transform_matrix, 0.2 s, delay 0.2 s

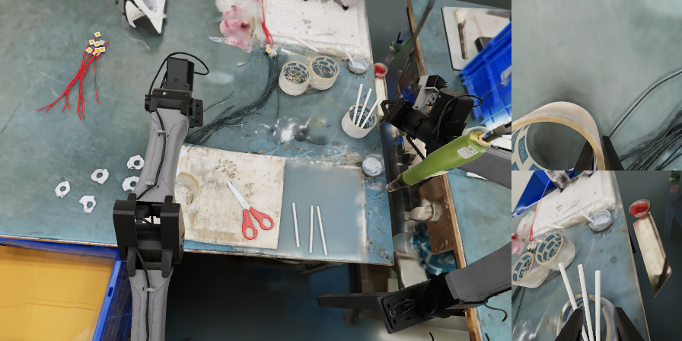R 487 -400 103, 84 -3 -55, -31 -84 -44, 31. L 601 141 40, 46 -9 -88, -21 -98 -1, 9. Camera 141 162 755, 34 -21 -92, -27 -96 12
right matrix: 0.448 -0.315 0.837 0.487 -0.538 -0.842 -0.029 -0.400 0.714 -0.437 -0.547 0.103; gripper: 0.031
left matrix: 0.864 -0.208 0.458 0.601 -0.189 -0.978 -0.088 0.141 0.466 -0.010 -0.885 0.040; gripper: 0.009

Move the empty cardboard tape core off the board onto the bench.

right matrix: 0.429 -0.295 0.854 0.520 -0.521 -0.853 -0.033 -0.401 0.738 -0.431 -0.520 0.089; gripper: 0.030
left matrix: 0.859 -0.198 0.472 0.602 -0.183 -0.980 -0.079 0.150 0.478 -0.018 -0.878 0.051; gripper: 0.036
